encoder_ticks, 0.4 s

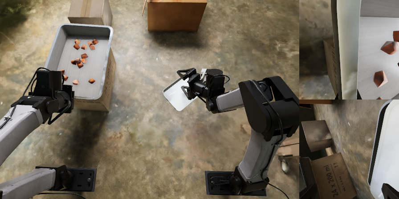R joints 12 124 45 44 -27 74, 430 -138 134, 62 60 -51, -40 -32 -86, 92. L joints -2 78 40 -23 -8 -88, 310 330 215, 47 13 -87, 88 -7 47, 9. Camera 54 0 879, 35 1 -94, 2 -100 -1
2181,3456,2565,2543,1738,2890,92,2028,2932,2504,1781,1962,1050,9

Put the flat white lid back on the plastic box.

1974,3493,2338,2880,1431,2781,92,2026,2882,2594,1642,1965,1041,0
